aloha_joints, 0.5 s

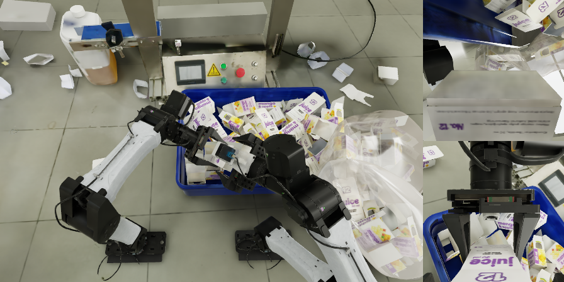R joints 32 44 73 -62 -11 -35, 169 -78 342, 60 60 -54, 80 -45 39, 94. L joints -28 88 81 -62 61 -88, 214 -59 265, -25 -85 -46, 81 -45 38, 67. Camera -87 -17 875, 49 -3 -87, -2 -100 2
[-0.486, 1.538, 1.409, -1.078, 1.062, -1.539, 0.71, 0.551, 0.768, 1.267, -1.078, -0.197, -0.609, 0.99]

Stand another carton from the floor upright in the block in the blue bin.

[-0.486, 1.538, 1.409, -1.078, 1.062, -1.539, 0.70, 0.547, 0.768, 1.263, -1.075, -0.211, -0.619, 1.00]
